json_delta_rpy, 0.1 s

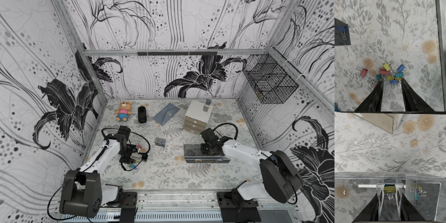R 257 -190 49, 33 2 -94, 0 -100 -2, 32. L 195 238 84, 3 -26 -97, -97 24 -10, 36. Camera -123 51 882, 64 0 -76, -1 -100 0

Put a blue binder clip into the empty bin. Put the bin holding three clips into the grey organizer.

{"right": {"grip": 0.31}, "left": {"position": {"x": -2.0, "y": 3.8, "z": -10.9}, "rotation": {"roll": 0.2, "pitch": 0.7, "yaw": 0.2}}}
